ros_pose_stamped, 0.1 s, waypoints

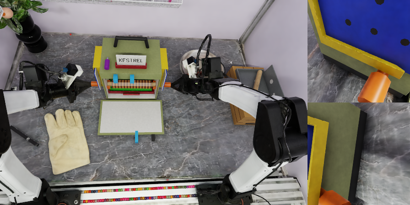R 419 -141 76, 38 66 -64, 13 -73 -67, 0. L 422 209 72, 45 -81 -37, -87 -49 1, 0. Camera 12 22 734, 44 -10 -89, -5 -99 9
right_pose: {position: {x: 0.4186, y: -0.1407, z: 0.0758}, orientation: {x: -0.906, y: 0.014, z: -0.207, w: 0.369}}
right_gripper: {position: 0.0000}
left_pose: {position: {x: 0.4219, y: 0.2090, z: 0.0721}, orientation: {x: 0.715, y: -0.416, z: 0.482, w: 0.289}}
left_gripper: {position: 0.0000}

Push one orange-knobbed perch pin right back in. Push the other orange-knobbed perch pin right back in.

right_pose: {position: {x: 0.4201, y: -0.1378, z: 0.0820}, orientation: {x: -0.901, y: 0.011, z: -0.218, w: 0.375}}
left_pose: {position: {x: 0.4209, y: 0.2056, z: 0.0748}, orientation: {x: 0.708, y: -0.423, z: 0.482, w: 0.295}}
